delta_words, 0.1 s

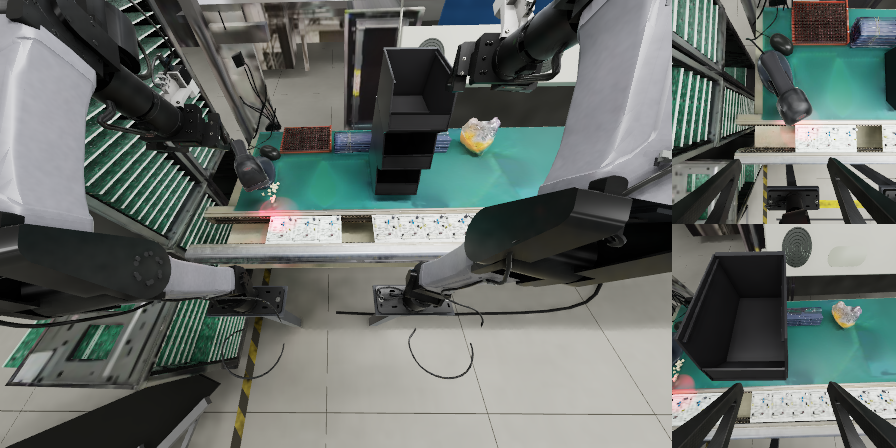R 272 182 441, 2 68 74, 100 1 -3, 91. L -298 265 372, 1 88 47, 100 -1 1, 92. Camera 565, -2 85 52, 100 2 0

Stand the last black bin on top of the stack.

done
